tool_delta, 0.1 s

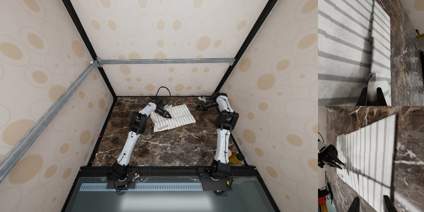R 357 710 561, -79 60 11, 61 77 20, 31. L 105 757 496, 83 50 -24, 25 -72 -65, 12. Camera 797, 0 77 64, 100 0 0

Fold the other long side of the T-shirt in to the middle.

R500500500500500500501 L504500498501501504488
